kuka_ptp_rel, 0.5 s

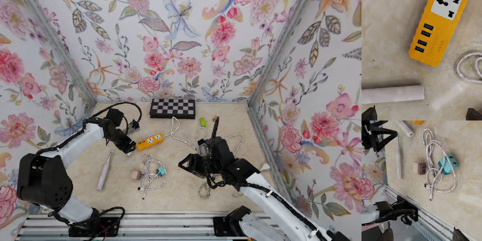R joints 32 57 46 -34 -33 52, 189 -79 190, 21 77 -60, -1 -62 -79, 55. L joints -11 98 74 -53 8 29, 350 214 98, 21 -18 -96, -65 -76 0, 84. Camera -57 -57 796, 63 -1 -77, 0 -100 1

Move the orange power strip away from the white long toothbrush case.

R: GRIP(56.1)
L: PTP_REL {A1 -4.50, A2 16.64, A3 14.61, A4 2.23, A5 1.90, A6 8.95}
L: GRIP(85.7)
